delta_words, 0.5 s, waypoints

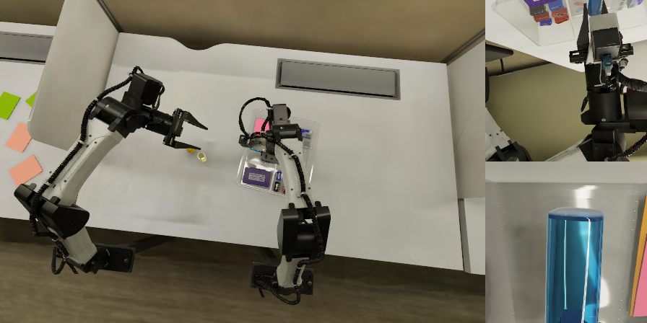R 95 823 216, -7 99 9, 22 -7 97, 25. L -121 649 210, 86 46 -22, 33 -18 93, 56. Camera 883, 0 98 21, 100 0 0

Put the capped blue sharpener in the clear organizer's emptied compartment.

R down 41 away 1 tipnear 4 close 5 L right 1 down 2 away 1 tipnear 1 open 1
